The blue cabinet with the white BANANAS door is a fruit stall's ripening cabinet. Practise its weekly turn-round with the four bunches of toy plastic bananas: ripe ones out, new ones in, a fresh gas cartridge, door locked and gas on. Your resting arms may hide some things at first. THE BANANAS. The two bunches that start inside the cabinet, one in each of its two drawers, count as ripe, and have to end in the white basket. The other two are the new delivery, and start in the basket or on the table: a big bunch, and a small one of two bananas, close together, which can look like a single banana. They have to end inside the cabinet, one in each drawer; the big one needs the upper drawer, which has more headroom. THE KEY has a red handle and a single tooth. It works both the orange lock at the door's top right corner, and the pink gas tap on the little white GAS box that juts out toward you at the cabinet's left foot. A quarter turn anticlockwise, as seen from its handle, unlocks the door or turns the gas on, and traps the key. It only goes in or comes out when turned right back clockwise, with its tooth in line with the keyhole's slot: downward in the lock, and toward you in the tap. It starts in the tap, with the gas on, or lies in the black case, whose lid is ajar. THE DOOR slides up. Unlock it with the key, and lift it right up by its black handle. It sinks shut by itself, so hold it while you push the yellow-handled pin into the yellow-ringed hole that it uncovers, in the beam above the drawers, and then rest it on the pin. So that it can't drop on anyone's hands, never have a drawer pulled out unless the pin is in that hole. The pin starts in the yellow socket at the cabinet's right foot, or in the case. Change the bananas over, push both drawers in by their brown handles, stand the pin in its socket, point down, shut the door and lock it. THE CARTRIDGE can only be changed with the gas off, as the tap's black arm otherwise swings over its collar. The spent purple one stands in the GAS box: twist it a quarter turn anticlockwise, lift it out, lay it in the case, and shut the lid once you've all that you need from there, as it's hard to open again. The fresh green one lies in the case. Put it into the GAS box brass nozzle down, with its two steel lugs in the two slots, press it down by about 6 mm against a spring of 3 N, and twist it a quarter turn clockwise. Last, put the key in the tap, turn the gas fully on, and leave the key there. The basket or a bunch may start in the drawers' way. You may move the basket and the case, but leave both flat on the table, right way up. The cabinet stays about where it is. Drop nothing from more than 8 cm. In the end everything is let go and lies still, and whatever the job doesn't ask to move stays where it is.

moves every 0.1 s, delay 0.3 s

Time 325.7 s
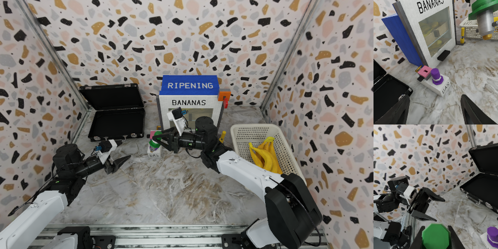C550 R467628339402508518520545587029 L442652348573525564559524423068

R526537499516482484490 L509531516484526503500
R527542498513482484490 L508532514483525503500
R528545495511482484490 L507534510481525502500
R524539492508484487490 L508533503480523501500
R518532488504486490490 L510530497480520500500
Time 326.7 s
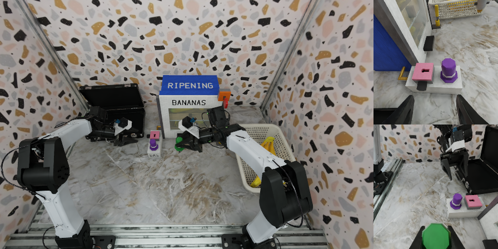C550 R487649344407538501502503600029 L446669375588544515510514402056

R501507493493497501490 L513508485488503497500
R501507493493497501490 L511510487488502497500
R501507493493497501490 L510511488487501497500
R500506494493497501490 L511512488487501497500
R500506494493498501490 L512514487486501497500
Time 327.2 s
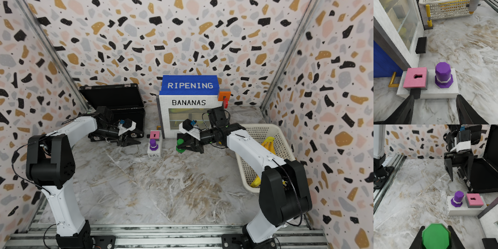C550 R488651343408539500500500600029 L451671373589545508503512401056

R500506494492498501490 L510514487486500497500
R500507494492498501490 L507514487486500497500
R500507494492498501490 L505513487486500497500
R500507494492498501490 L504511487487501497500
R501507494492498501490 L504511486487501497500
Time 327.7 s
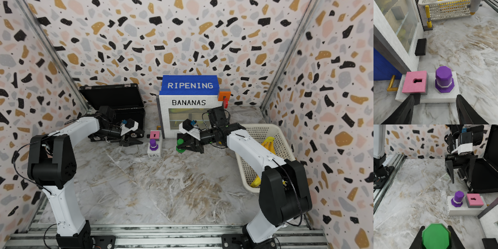C550 R488650342408540499499500600029 L453671373589545508503512401056

R500507494492498501490 L504511486487501497500
R500506494493498501490 L504511486487501497500
R500504495494498502490 L504511486487501497500
R500504495494498502490 L504511486487501497500
R500504495494498502490 L504511486487501497500
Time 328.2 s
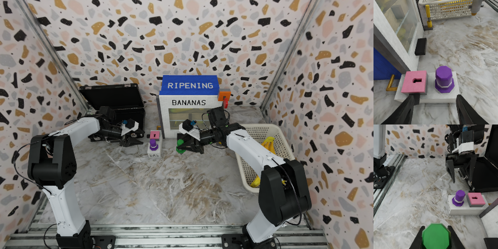C550 R488651342408540499499501600029 L453671373589545508503512401056

R500504495495498502490 L504511486487501497500
R500504495495498502490 L504511486487501497500
R501504496495498501490 L504509487488501498500
R501504496495499501490 L504505488490501498500
R501504496496499501490 L503500491493500498500
R500503496496499501490 L502499493495500498500
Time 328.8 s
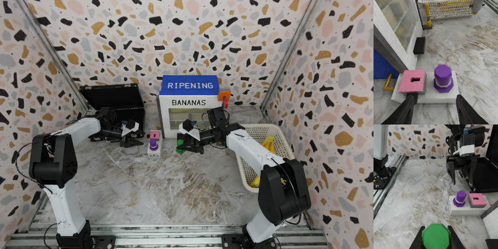C550 R488651342408539498498502600029 L453674372589544506503508400056

R500503496497499501490 L501499494495500499500
R500503496497499501490 L501498495496500499500
R500503496497499501490 L501497496496500499500
R500503496497499501490 L501497496496500499500
R500503496497499501490 L501497496496500499500
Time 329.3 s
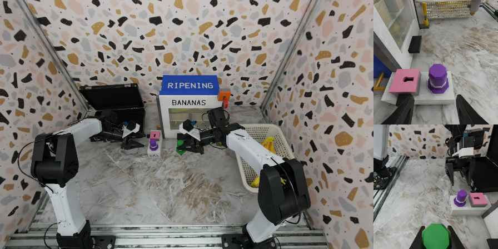C550 R488651342408539497498503600029 L454675371590544504503504400056

R501503497497499500490 L501497496497500499500
R501503497497499500490 L501497496497500499500
R501504498 L501497497
R501503498 L501497497
R501503499 L500498497
R501502499 L501498497
R501502499 L501498497
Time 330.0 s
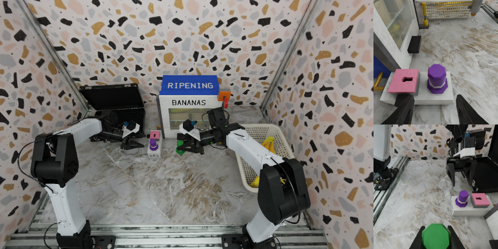C550 R488651341408538496497505600029 L454675370590544504503503400056

R501502499 L501498497
R501502499 L501498497
R501502499 L501498497
R500502500 L500498497
L500498498
L500498499
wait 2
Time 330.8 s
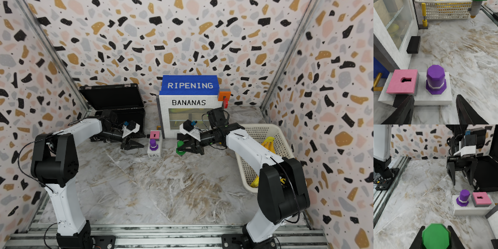C550 R488652341408538495497507600029 L454675370590543503503501400056

hold
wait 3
L510502501500500500486
L518505501500500500486
L520506502501500500493
L518507503
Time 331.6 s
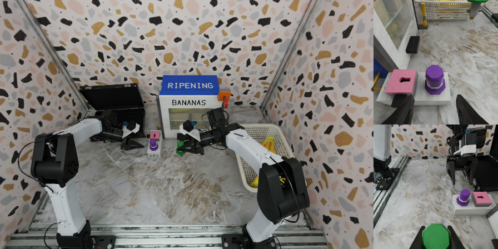C550 R488652341408538495497507600029 L455675369590543502503500400053

L514505506503498500500
L511504507503498500500
L508502506504499501500
L507501506504499501500
L506503505504499501500
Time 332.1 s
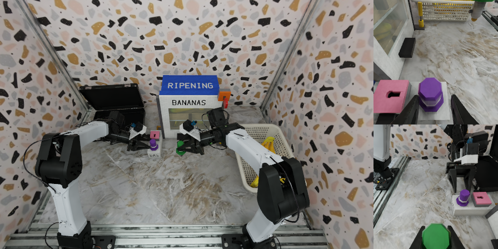C550 R488652341408538495497506600029 L462678368590543500502497400043

L507504504503499501500
L507505504503499501500
L507505505503499502500
L504504505504498502500
L501504505504498502500
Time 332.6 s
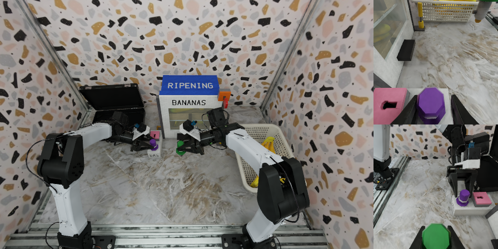C550 R488652341408538495497506600029 L466679368591542500502497400043

L499504504503498502460
L498501505504499502460
L498501502501499502472
L498501501501499502472
L498501501501499502472
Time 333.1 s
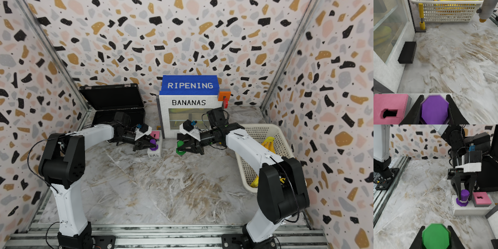C550 R488652341408538495497506600029 L468679369591542502502500400029

L498501502501494502490
L498502502501489502490
L497502502501482502490
L498501504500477503490
L498500505498473503490
L498501505496471502490
L497501506495470501490
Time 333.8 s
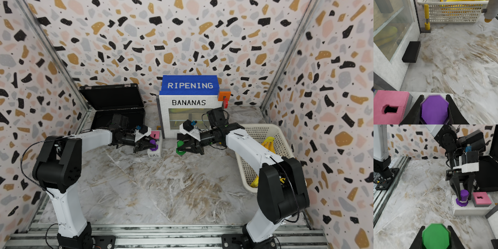C550 R488652341408538495497506600029 L467679370591541511511503401029

L496501505495470500490
L496501505495470499490
L496501504495470499490
L495500504496470499490
L495501502496470499490
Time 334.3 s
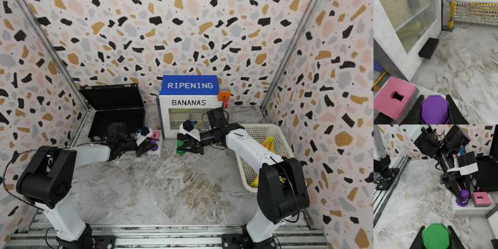C550 R488652341408538495497506600029 L466679371582542539541505409029

L495501502496470498490
L495501501497471498490
L494501500497471498490
L494501500498471498490
L494501499498471498490
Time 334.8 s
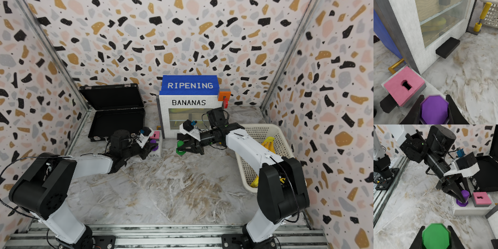C550 R488652341408538495497506600029 L465679373565543563569503427029

L494501499499471498490
L494501498499471498490
L494501497499471498490
L494501497499471498490
L495501497499472498490
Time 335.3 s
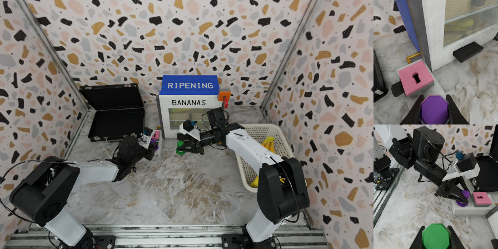C550 R488652341408538495497506600029 L463679373540544580589503454029

L496501497500472498490
L496501497500472498490
L496501497500475499490
L497502496500479499490
L498502496500486499490
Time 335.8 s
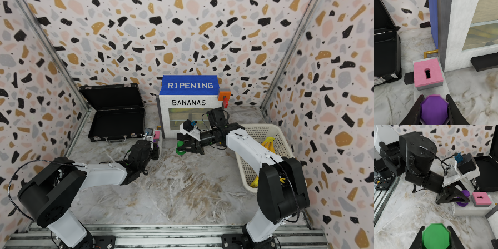C550 R488652341408538495497506600029 L461679373512544589599503485029

L499503496500491499490
L500503496500495500490
L501504496
L501504496
L501504496
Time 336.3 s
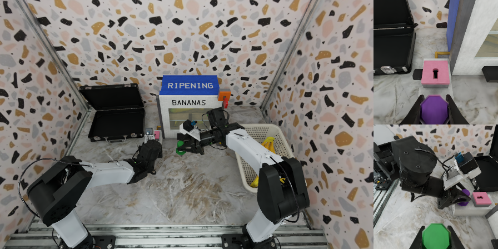C550 R488652341408538495497506600029 L460679373495543590600501505029

L501504496
L501504496
L501504496
L501504496
L502504497
L502504497
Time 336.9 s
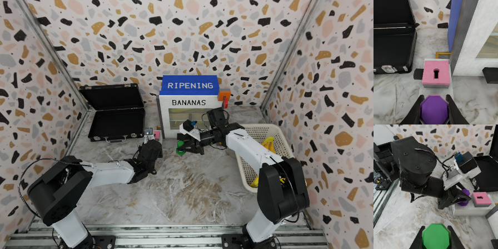C550 R488652341408538495497506600029 L460678373494543590600500506029

L502504497
L502504497
L502504497
L502494498499503501490
L503483499499505501490
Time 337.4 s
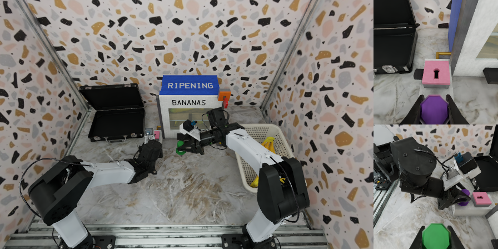C550 R488652341408538495497506600029 L460678373493543590600501507029

L503469499499504501490
L502456499500504500490
L502443498501503499490
L501435499503503498490
L501444501504502498490
L488452511502496492490
L474459520499491487490
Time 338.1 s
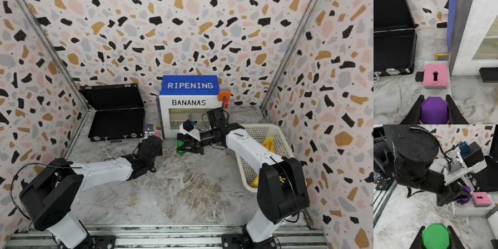C550 R488652341408538495497506600029 L461672372495547588600504503029

L465463526497488481490
L459463531497486477490
L460468529496486475490
L464471528496487475490
L467475527496486475490
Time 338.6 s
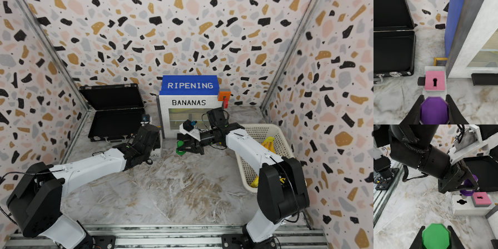C550 R488652341408538495497506600029 L458664374498555583600496506029

L468481528496486475490
L469490528495486476490
L468495528495485477490
R492504509 L468495528495485477490
R483507518501500501490 L469492529496484477490
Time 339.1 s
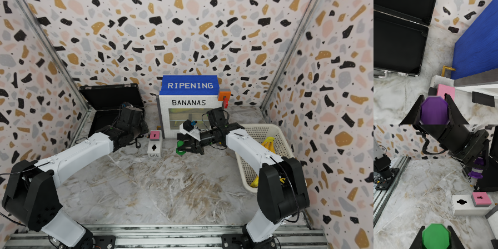C550 R488652341408538495497506600029 L447660382501566575593471525029

R474511528503501501490 L470489529498484478490
R469512531504501501490 L470489528498485479490
R475508527504502501490 L476488523500488484490
R476507530505503500490 L476488524500488485490
R475507533505504500490 L475489524500487484490
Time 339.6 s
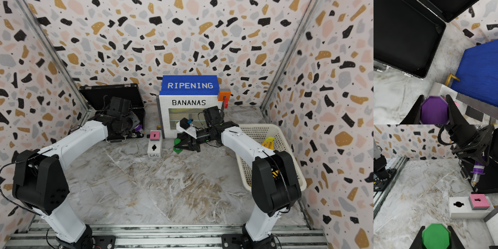C550 R484655346407537494496507600029 L438665388506577564576455547029

R477507530505503500490 L476487524502488487490
R478509528505503499490 L472489524501486486490
R480509526504503499490 L469490526500485484490
R485505521504503499490 L466492530499483482490
R491504514503503499490 L464495530498482481490
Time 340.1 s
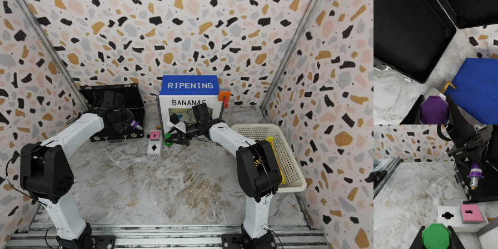C550 R474658356407536495496504600029 L433668393512581557560448561029

R497503507502503499490 L465499528497482481490
R498501506503503499490 L467500526497482480490
R498502506503503499490 L468501526497482480490
R499502505502503499490 L467502525497482480490
R499503505502503499490 L466503526497482480490
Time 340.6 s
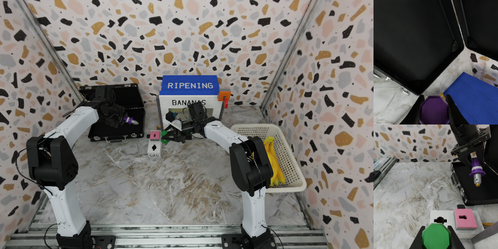C550 R470660360407535496496503600029 L425671401518584552535446576029

R499503504502502498490 L466505525497482481490
R499504504502502498490 L468513524496483482490
R499504503502502498490 L471519522496485484490
R499504503501502498490 L476516519498488488490
R499504503501502498490 L481514514501492492490
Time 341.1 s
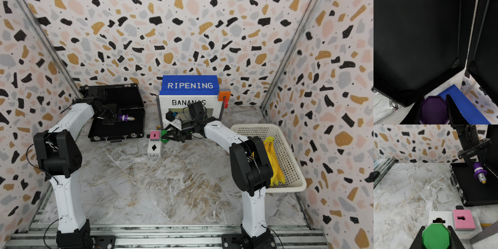C550 R470659361406535496497502600029 L417678408527584546505451587029

R499504503501502498490 L484509512503495496490
R499504504502502498490 L485506513505496498490
R499504503502502498490 L485510514505497499490
R499503503 L484511513505497500490
R499503503 L484511512505497500490
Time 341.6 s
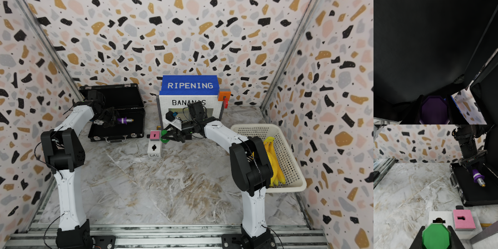C550 R470659361406535496497502600029 L414688411533585541489460591029

R499503502 L484507511506497501490
R499503502 L483504512507497501490
R499503502 L483504512507498501490
R499503502 L483503512507498501490
R499503502 L483504512507498501490
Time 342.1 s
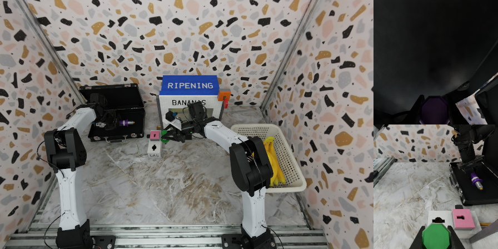C550 R470660361407536497497501600029 L414693411534585540488461592029

R500502502 L483503511506498501490
R500502502 L483500511506498501490
L483497511507498501490
L483496511507498501490
L483496511506498501490
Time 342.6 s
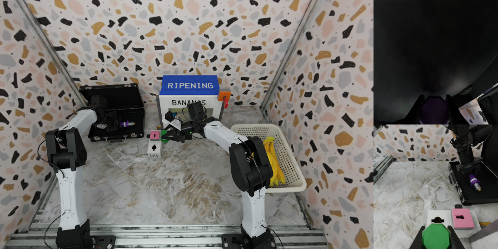C550 R470660361407537498498501600029 L414696411534585541488461591029

L483496510506498501490
L483496510506498501490
L483496509506497501490
L483496509506498501490
L483496509505498502490
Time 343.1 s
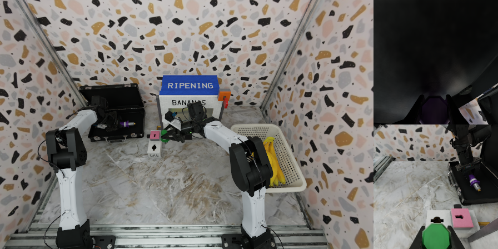C550 R470660362407537498498500600029 L414696412534585541488460591029

L482496508505497502490
L483496508505497502490
L482496508505497502490
L482496508505497502490
R500500500 L500500500500500500490
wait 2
L496499501
L493500501
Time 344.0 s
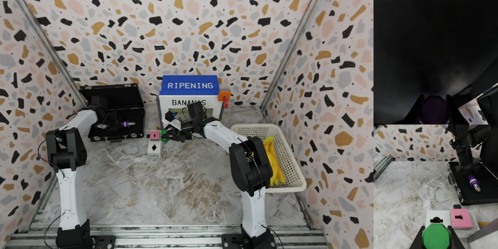C550 R469660362407537499498500600029 L415697412535584542488460591029

L492499501
L492500501
R488502500 L492498501501499501518
R476503501 L492497501501499501518
R464505502 L492497501501499501517
R458501504 L491497502
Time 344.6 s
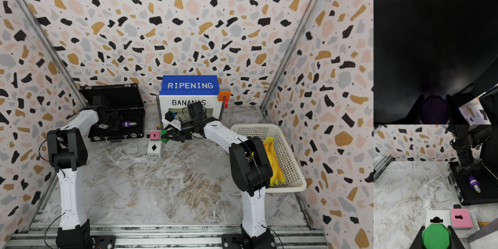C550 R469660362407537499498500600029 L416697412535584541489460591029

R465502506501502502490 L491497502
R474505508502503502490 L491497502
R486507508502503502490 L487483497
R492508508502503502490 L484469493
R496503507502502502490 L484469493
